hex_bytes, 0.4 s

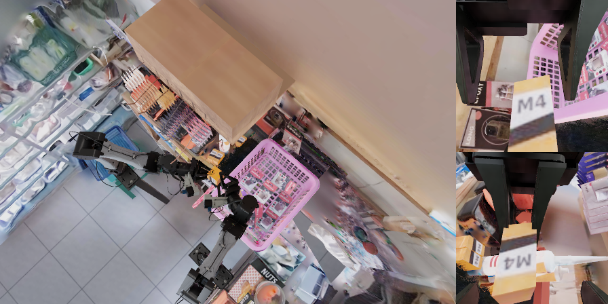R -30 1265 247, -49 22 84, 15 -93 33, 81. L -69 1279 273, 98 16 -13, -20 91 -35, 21. Camera 1501, 0 96 27, 100 0 0

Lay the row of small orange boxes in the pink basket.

82E7D086882384B7F92A8800800800800800800D36
